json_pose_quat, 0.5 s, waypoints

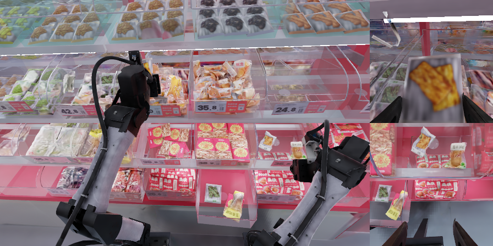R 161 -313 162, 64 -3 -77, -4 -100 0, 56. L 373 214 407, 98 15 -8, 15 -99 -2, 74. Camera -240 34 750, 74 5 -67, 2 -100 -6
{"right": {"position": [0.161, -0.313, 0.162], "rotation": [0.008, 0.941, -0.019, 0.338], "gripper": 0.056}, "left": {"position": [0.373, 0.214, 0.407], "rotation": [0.059, -0.734, -0.050, -0.675], "gripper": 0.074}}

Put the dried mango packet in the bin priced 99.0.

{"right": {"gripper": 0.055}, "left": {"position": [0.389, 0.214, 0.385], "rotation": [0.064, -0.750, -0.044, -0.656], "gripper": 0.071}}
